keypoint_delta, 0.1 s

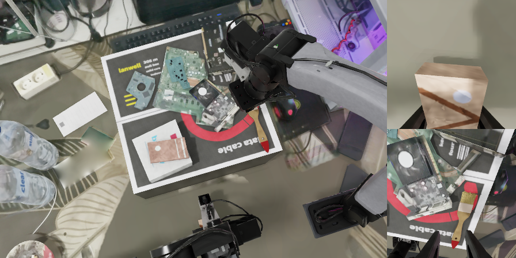R 127 739 273, -6 100 6, 88 3 48, 34. L 55 1004 -45, -2 100 0, 96 2 27, 58. Camera 1038, 0 97 26, 100 0 0

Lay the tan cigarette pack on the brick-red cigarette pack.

R500500500504500502496499498 L497501499492501496501499499
